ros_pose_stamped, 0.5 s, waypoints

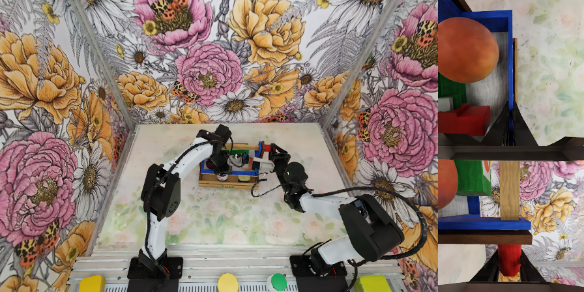R 406 -164 214, 98 18 0, 0 0 100, 30. L 342 17 127, -3 -42 -91, -100 7 0, 5. Camera -126 71 889, 63 -1 -78, -1 -100 0
right_pose: {position: {x: 0.4062, y: -0.1639, z: 0.2135}, orientation: {x: 0.451, y: 0.543, z: 0.543, w: 0.454}}
right_gripper: {position: 0.0297}
left_pose: {position: {x: 0.3419, y: 0.0173, z: 0.1270}, orientation: {x: 0.665, y: -0.715, z: 0.148, w: 0.156}}
left_gripper: {position: 0.0047}

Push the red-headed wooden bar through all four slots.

right_pose: {position: {x: 0.4058, y: -0.1620, z: 0.2139}, orientation: {x: 0.447, y: 0.546, z: 0.547, w: 0.451}}
right_gripper: {position: 0.0000}
left_pose: {position: {x: 0.3344, y: 0.0226, z: 0.1317}, orientation: {x: 0.675, y: -0.705, z: 0.108, w: 0.189}}
left_gripper: {position: 0.0000}
